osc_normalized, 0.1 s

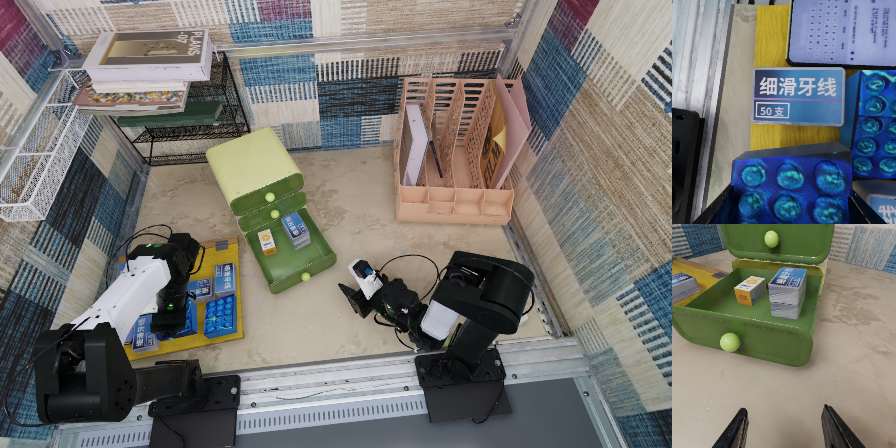R 224 -74 67, 73 60 -33, 64 -77 0, 49. L 155 362 93, -14 42 -90, 99 14 -9, 66. Camera -150 -21 901, 55 -3 -84, -10 -100 -2

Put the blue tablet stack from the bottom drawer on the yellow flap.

[0.000, 0.000, 0.000, 0.000, 0.000, 0.000, -0.10, 0.001, 0.000, -0.053, 0.000, 0.000, 0.000, 0.44]
